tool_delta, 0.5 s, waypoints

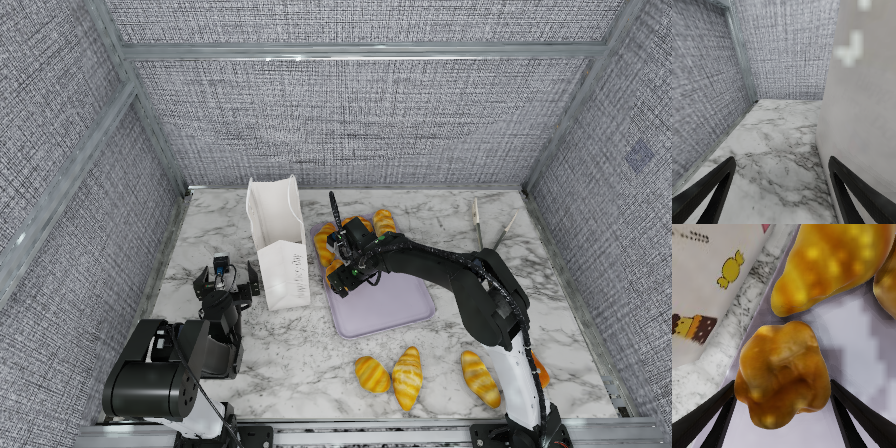R 29 848 496, -31 92 25, 74 7 67, 92. L -262 746 464, -21 14 97, 98 8 20, 93. Camera 880, 0 78 63, 100 0 0

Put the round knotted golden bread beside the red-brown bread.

R506499503499502501490 L500500500
